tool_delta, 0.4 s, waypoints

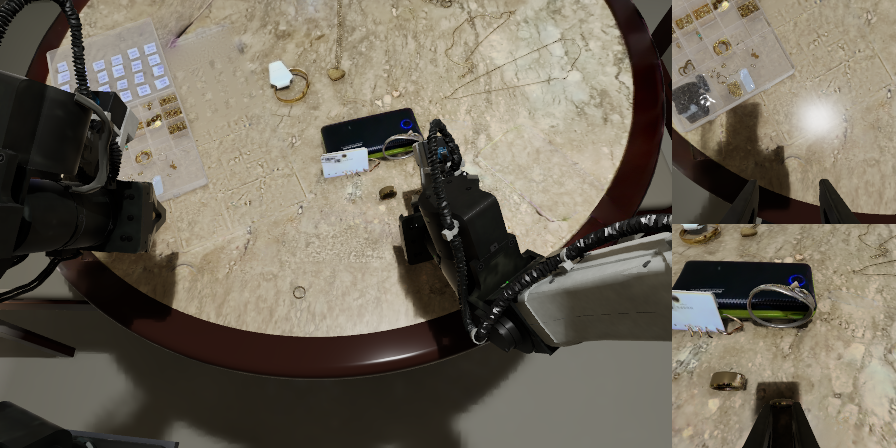R 76 550 309, -19 55 81, 97 -2 24, 14. L -248 442 244, 5 88 48, 99 0 -11, 41. Camera 568, -6 89 45, 100 7 0

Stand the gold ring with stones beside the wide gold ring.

R517504503498510503497 L500500500500500500501
